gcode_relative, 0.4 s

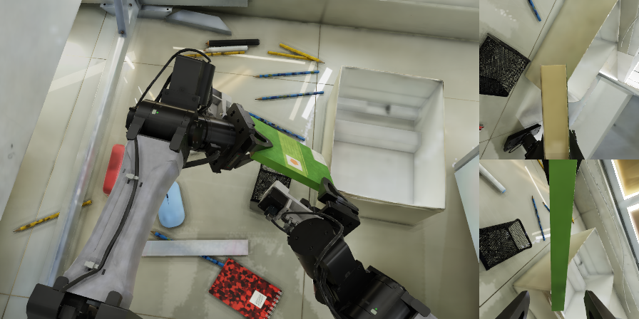R 299 -55 211, 86 4 -50, 45 -52 72, 55. L 372 39 236, 16 -73 -66, 45 -54 71, 14. Camera 105 64 845, 37 2 -93, 6 -100 0

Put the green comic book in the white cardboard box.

T1 G91 G1 X21.8 Y9.3 Z-0.6 A3.9 B-1.7 C2.2 S55.9
T2 G91 G1 X-0.7 Y-0.7 Z0.3 A-0.2 B0.3 C-0.1 S0.0
